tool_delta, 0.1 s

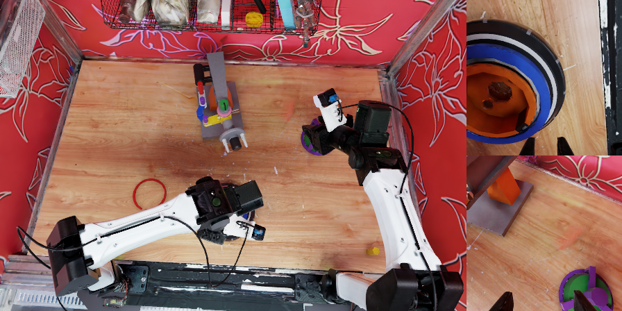R 208 685 367, -41 62 67, 86 2 51, 49. L -45 766 120, -2 100 0, -29 0 -96, 16. Camera 890, -1 93 38, 100 1 0

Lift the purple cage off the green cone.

R475529515494484506499 L500500500500500500499
